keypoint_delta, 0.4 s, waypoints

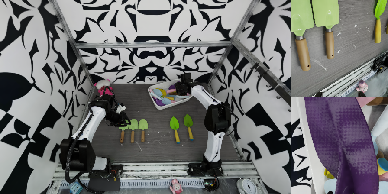R 253 732 664, -13 78 61, 20 62 -76, 17. L -116 712 354, 63 77 -1, 77 -63 1, 38. Camera 884, 0 78 63, 100 0 0

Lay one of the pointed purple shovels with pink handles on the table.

R587500403452520455462497489 L500500500496502500503497501
